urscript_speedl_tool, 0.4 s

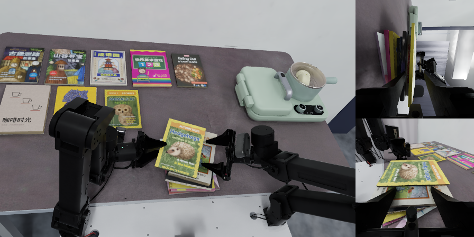R 231 749 479, -88 41 21, 24 0 97, 87. L 82 744 476, 96 8 27, 7 -100 3, 45. Camera 839, 14 77 62, 98 -18 0

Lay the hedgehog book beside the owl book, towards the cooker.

speedl(in_tool([0.000, 0.001, 0.000, 0.00, 0.00, 0.00]), a=5) # right
rq_move(0) # right
speedl(in_tool([-0.001, 0.012, 0.024, 0.01, 0.02, 0.00]), a=5) # left
rq_move(255) # left
